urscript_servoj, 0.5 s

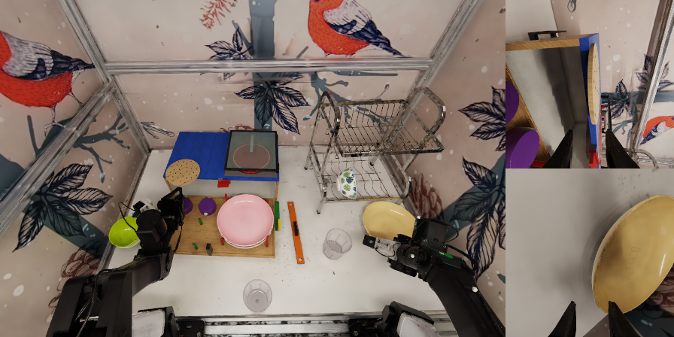R joints -22 54 26 -33 1 -88, 208 -390 67, 43 -19 -88, 81 -36 47, 28. L joints 5 78 16 53 10 -84, 373 308 166, 99 -9 -15, 14 -10 99, 30. Camera -48 61 797, 64 0 -77, -1 -100 -1
servoj([-0.3832, 0.9456, 0.4530, -0.5753, 0.0117, -1.5400]) # right
rq_move(177) # right
servoj([0.0842, 1.3546, 0.2863, 0.9317, 0.1809, -1.4672]) # left
rq_move(171) # left

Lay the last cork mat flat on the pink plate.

rq_move(175) # right
servoj([0.1137, 1.4880, 0.2521, 1.1862, 0.1832, -1.5590]) # left
